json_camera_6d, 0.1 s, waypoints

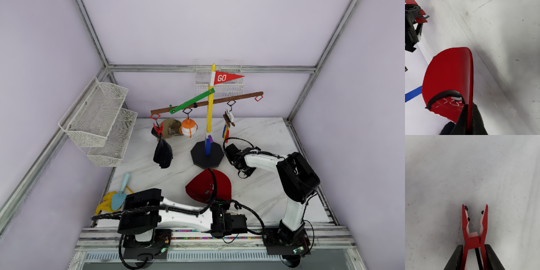R 253 178 954, 42 24 87, 69 54 -48, 26. L 75 304 776, 11 -12 99, -32 94 15, 4. Camera 885, 1 -64 -77
{"right": {"position": [0.253, 0.178, 0.954], "rotation": [0.592, -0.804, -0.063, 0.687, 0.544, -0.482], "gripper": 0.026}, "left": {"position": [0.075, 0.304, 0.776], "rotation": [0.942, 0.328, -0.068, -0.315, 0.938, 0.146], "gripper": 0.004}}

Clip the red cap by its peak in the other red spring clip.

{"right": {"position": [0.253, 0.161, 0.939], "rotation": [0.597, -0.796, -0.097, 0.685, 0.570, -0.454], "gripper": 0.016}, "left": {"position": [0.076, 0.288, 0.758], "rotation": [0.949, 0.302, -0.093, -0.284, 0.944, 0.166], "gripper": 0.001}}
